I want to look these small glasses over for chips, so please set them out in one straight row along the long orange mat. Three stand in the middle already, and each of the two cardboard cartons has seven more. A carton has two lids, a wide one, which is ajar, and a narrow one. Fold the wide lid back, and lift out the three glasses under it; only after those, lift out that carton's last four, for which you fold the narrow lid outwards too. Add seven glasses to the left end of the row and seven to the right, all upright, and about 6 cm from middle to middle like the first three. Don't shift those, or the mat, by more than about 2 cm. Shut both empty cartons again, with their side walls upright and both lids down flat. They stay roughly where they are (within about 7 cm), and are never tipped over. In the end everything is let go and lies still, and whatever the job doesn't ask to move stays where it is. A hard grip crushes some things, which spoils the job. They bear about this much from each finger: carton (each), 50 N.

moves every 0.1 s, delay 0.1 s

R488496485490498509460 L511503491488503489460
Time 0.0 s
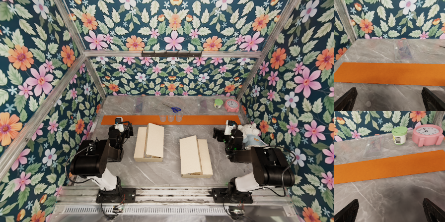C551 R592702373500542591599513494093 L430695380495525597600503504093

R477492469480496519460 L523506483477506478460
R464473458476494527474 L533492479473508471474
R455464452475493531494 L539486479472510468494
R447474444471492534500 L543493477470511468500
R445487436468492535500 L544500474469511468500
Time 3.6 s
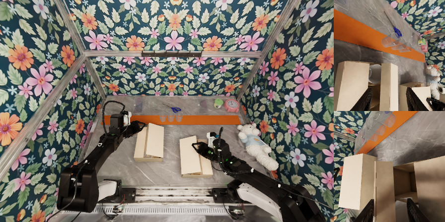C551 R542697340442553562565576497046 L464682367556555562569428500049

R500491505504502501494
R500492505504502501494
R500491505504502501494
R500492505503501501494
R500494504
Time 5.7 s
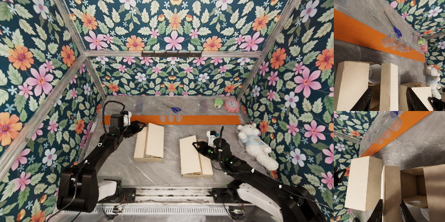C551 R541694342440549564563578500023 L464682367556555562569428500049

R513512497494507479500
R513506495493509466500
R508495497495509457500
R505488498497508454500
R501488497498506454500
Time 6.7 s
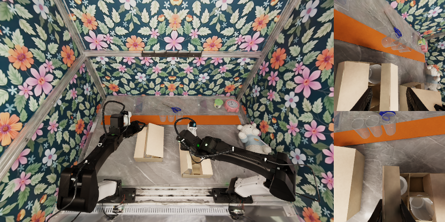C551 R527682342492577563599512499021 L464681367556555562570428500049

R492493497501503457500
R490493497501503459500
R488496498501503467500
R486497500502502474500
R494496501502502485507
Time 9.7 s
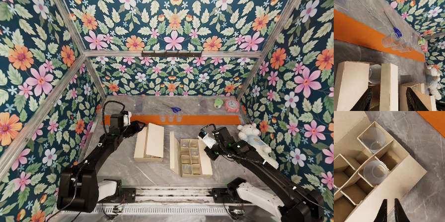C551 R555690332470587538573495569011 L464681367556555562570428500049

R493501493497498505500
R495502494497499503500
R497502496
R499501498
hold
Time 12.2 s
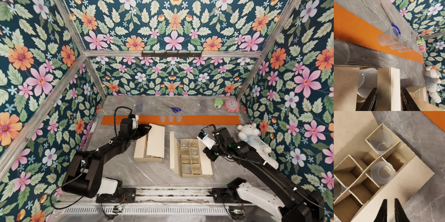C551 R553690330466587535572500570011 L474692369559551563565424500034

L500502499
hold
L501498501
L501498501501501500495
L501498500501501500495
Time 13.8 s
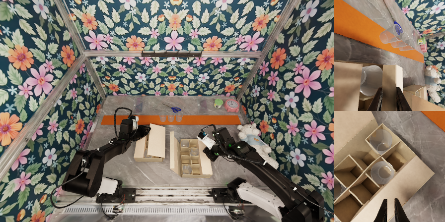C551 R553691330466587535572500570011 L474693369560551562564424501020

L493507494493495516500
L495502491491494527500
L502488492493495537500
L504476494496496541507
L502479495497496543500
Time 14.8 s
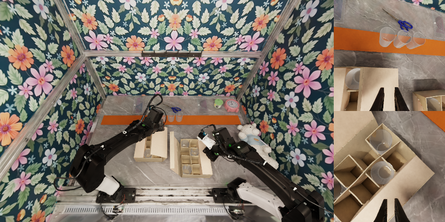C551 R553691330466587535572500570011 L490680369518576563598479498015

L500496493498495546500
L502496494499496545500
L503499495499496537500
L503500496500497531500
L496499497500496520500
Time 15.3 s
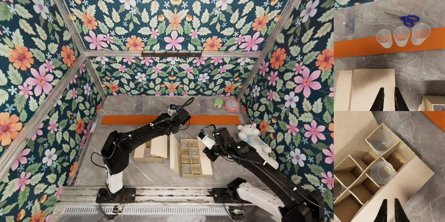C551 R553691330466587535572500570011 L504679369487576563598521495015

L491497498501497512500
L486497496500497508527
L487498495499498507527
L494486494496504503494
L502474494493510498494
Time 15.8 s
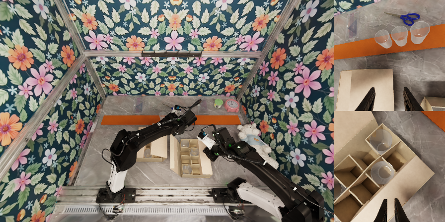C551 R553691330466587535572500570011 L506680369482575563596528494037

R499499502501500501500 L503465494491523495494
R498498504502501501500 L500460493489535493494
R487497518503501502500 L485463491489540493494
R477495532504502502500 L479470489489543492494
R464494549503502502500 L468487489490544493494
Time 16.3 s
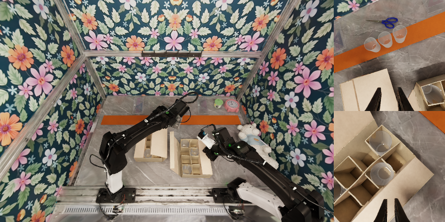C551 R553691331466587535572500570011 L507668369509582556592515463023

R456490561504503503500 L460499490491544493494
R453488567506503504500 L454520495494537494494
R454488566507503505500 L455533499498529494494
R465500546507502505500 L473550497500518496500
R476512526505502504500 L489558497501508497500
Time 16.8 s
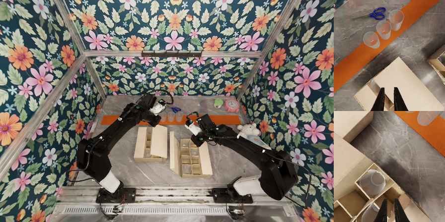C551 R538693352467588534573501569011 L486675371534586539573503432013

R487517504502501502500 L497550496501504499500
R492518494500500500500 L499539497501503499500
R495513495 L495526499500501500500
R497506499 L490524497497500501500
R497501503 L491518496496500501500
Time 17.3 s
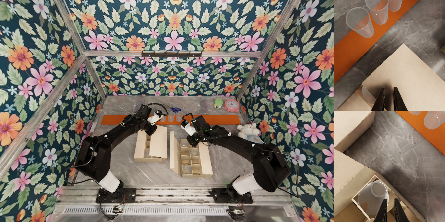C551 R534699352466588534572501569011 L483694368536586536569501427013

R497501503 L492513496495499501500
R498501502 L495508495496500501500
R498502502 L496507494496500501500
R498502501 L496507494496500501500
R499502501 L496507494496499501500
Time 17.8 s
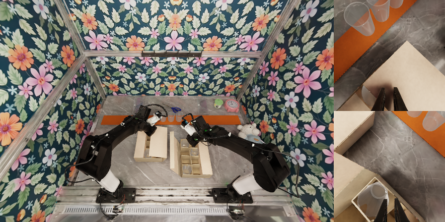C551 R534699353466587535573500569011 L481696369536586536569501427013

L496507494496499501500
L496506494496499501500
L497505494496499501500
L498504495
L499502497
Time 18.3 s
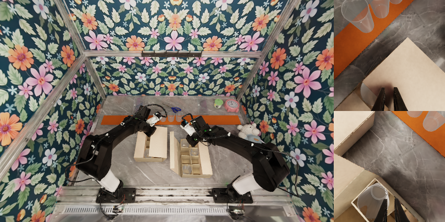C551 R533699353466587535573501569011 L481697368536587534569500428013

hold
hold
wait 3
R498503498
R495506496501498501500
R495509496
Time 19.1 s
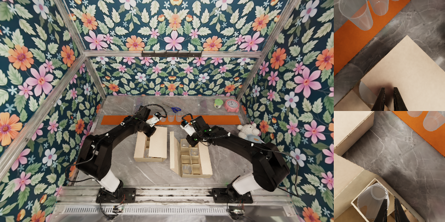C551 R533700353466587535573500569011 L480697367535588533569499428013

R496509497
R497507500
R497506501
R499507499500500500500
R500509498
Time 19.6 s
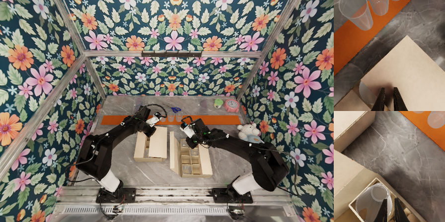C551 R533703352465587536572500569011 L480697367535588533569499428013

R500508498
R500508498
R500508498
R499508498
R500508498
R500508498
R499508498
R500508498
R498509496
R497509495499498499500
R496510493
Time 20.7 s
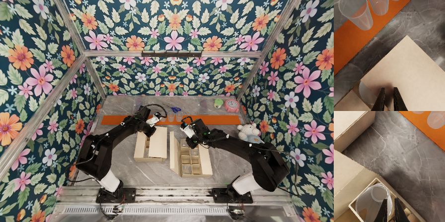C551 R533703352465586537572500569011 L480697367535588533569499428013

R496511492498497499500
R497511493498498500489
R499510494497498499489
R500509491496498499500 L501500498499500499500
R502511489495498498500 L501501497498499498500
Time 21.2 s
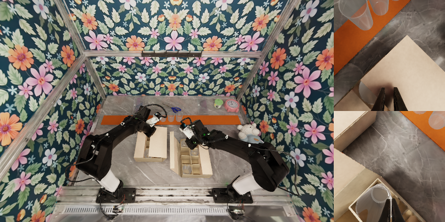C551 R532704352466586537572498570003 L480697367535588533569499428013

R504502489493499497500 L502488496495493492500
R507494489491500496497 L503476496492488486500
R507477489491500495497 L501466500491481478500
R505460491492499496498 L501456506493477472500
R503446492494499498498 L499456508495475470532
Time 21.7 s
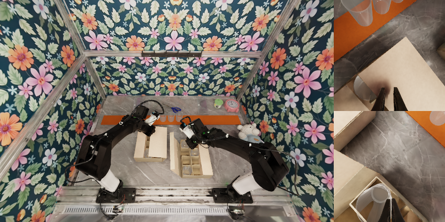C551 R533701351468589533572499570003 L480695366542586529577483438013

R503438492496499499498 L499461509496475469532
R499432497500497502498 L498470508495475469518
R496430503503496504498 L496478506494475469500
R499456529504495505498 L495479508494475469500
R502482552505494505498 L495477509496475469500
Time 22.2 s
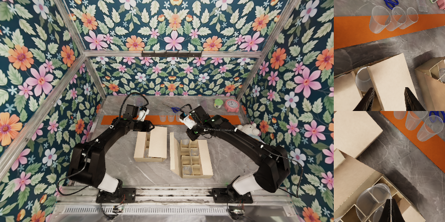C551 R531679353467588533571500570003 L477687368558573537582450471044

R511509567501495502498 L494477510498477471500
R513519571499495500498 L494480509499478473500
R511508571499494501498 L496487509501483479500
R510495572500494503498 L498495507503488485500
R509488576502495504498 L501499507505494492500
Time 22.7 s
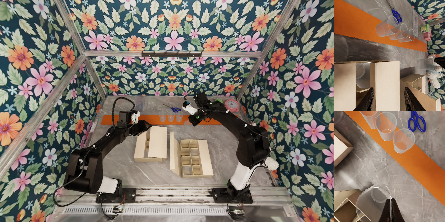C551 R539686381469590531572501569003 L474688368564560548568427500044

R510489577503496504498 L502502507507497496500
R507501558503497503498 L503506505506499499500
R504512539502497502498 L503514502503500500500
R501511513499497502498 L502510501
R496501506500496502498 L501503503503500500500
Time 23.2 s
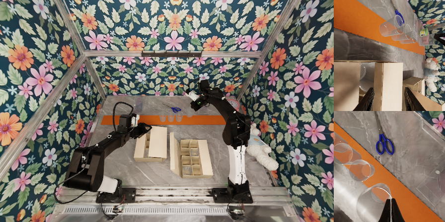C551 R545690408469589534574500568003 L474695368565558549565424504044

R494490503502496503498 L501496504505500500500
R495485503503497503498 L501495505505500500500
R495487502503497503498 L501496504504500500500
R495488502502497503498 L501497503503500500500
R496489501502498503498 L501498502
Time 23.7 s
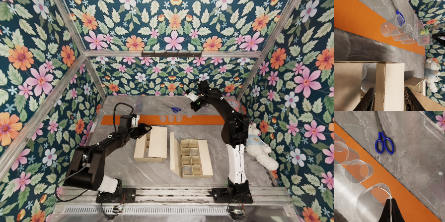C551 R545690409468589533573501569003 L474694368565557551564424502044

R497491501502498502498
R499497499
hold
hold
hold
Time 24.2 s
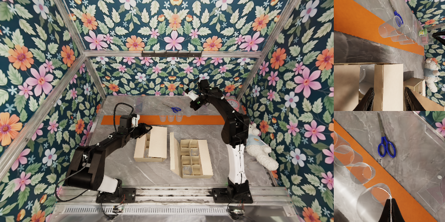C551 R543688409465587534571501570003 L474694369565556551564423501044

hold
R497508505503501501498
R493517510505501501498
R493526508504501501498
R494528505503501501498
R495522503502501500498
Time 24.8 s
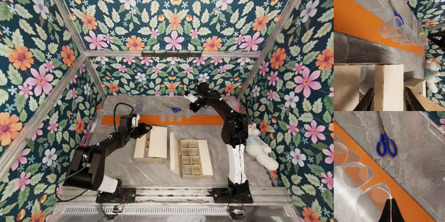C551 R543695410465587534571501570003 L474694369565556552565424501044

R496517502
R497511503
R498511502
R499511499500501500498
R499509498
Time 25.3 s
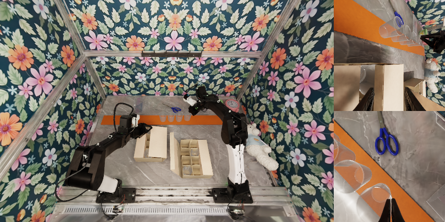C551 R542702409465587534571501571003 L474694369565556552565424501044

R500506498
R500505497499501500498
R500503495498501499518 L499499501501499500500
R501505492497501499518 L499498502
R502493489495501498514 L504501502501498500500
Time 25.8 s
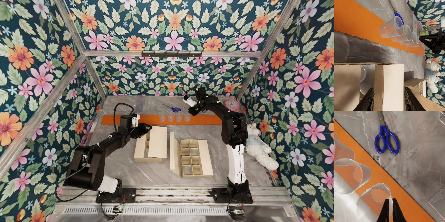C551 R543703409465587534571501571012 L474694369565556552565424501044

R503481486493501498500 L509502503
R501462491495502498500 L513502502500498501500
R500447499499502499500 L513500502
R497448491503503500500 L512495503
R496457478503504501500 L511491504500498500500
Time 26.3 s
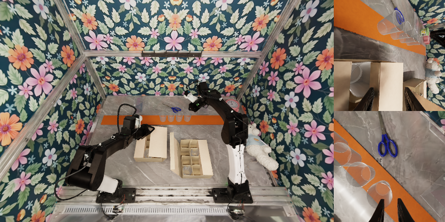C551 R542690410465587535571500571019 L478695368564557552566425503044

R495478449500504500500 L514488504
R494487433501505500500 L517485503
R495495422501505499500 L518484502
R495496423502506500500 L518485501501501499500
R497499427502507500491 L513488501501502499500
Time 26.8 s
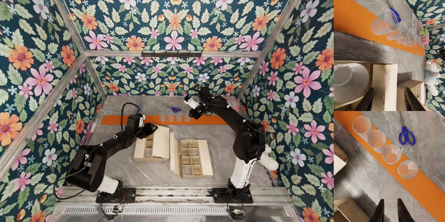C551 R539682384464587534571502571019 L484692368563557552566425502044

R499503428501508499491 L508490501
R500509428501509499495 L499493501501502499500
R501513428501510499500 L494494502
R503517428501511498500 L489500502
R505519429501513498500 L486506501501501500500
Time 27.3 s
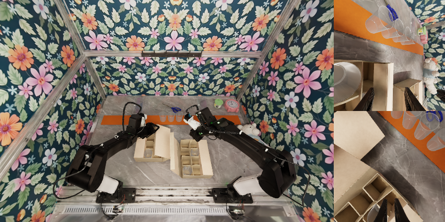C551 R536684349464587534571502570011 L485692368564557551565424502044

R502519432502512500500 L489507500
R501519433502511501500 L495504500
R498523450502508501500 L500499502
R497529466502507501500 L500497503503501499500
R500531482501506498500 L500497503
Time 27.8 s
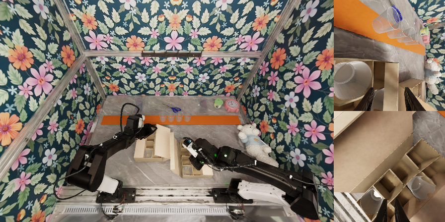C551 R532690317462586533569503572011 L482694368564558551566425503044

R502529489501504496500 L500498502
R501516497502504498500 L500498502
R501509503503504499500
R503506506503505499500
R503505506503505498500
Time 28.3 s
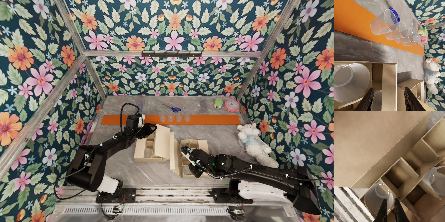C551 R532697312463587532569503572011 L482693368565556552565424501044

R504506505503504498500
R505506504502504497500
R504506504502503498500
R503503503501502498500
R502502501
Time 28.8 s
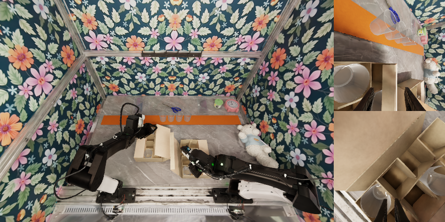C551 R533698313465587535572501570011 L482693368565556552565424500044

hold
hold
hold
R497503496500498501500 L503502501
R493505493501496502500 L506504502500500499500
